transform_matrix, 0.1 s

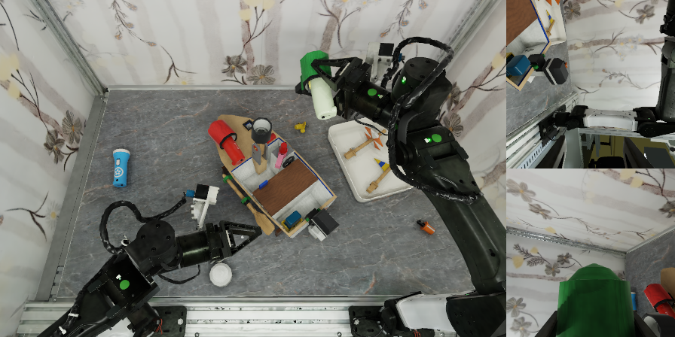R 429 -94 410, 69 72 -12, 11 -26 -96, 56. L 152 39 268, 28 -94 -17, -11 -21 97, 53. Camera 2 36 858, 45 0 -89, 0 -100 0
right matrix: 0.717 0.108 0.689 0.429 -0.648 -0.260 0.716 -0.094 0.256 -0.960 -0.116 0.410; gripper: 0.056
left matrix: 0.955 -0.106 0.279 0.152 0.252 -0.211 -0.944 0.039 0.159 0.972 -0.175 0.268; gripper: 0.053

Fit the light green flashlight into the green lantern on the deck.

right matrix: 0.782 0.176 0.597 0.455 -0.515 -0.355 0.780 -0.085 0.350 -0.918 -0.187 0.398; gripper: 0.016
left matrix: 0.955 -0.106 0.278 0.152 0.252 -0.211 -0.944 0.039 0.159 0.972 -0.175 0.268; gripper: 0.054
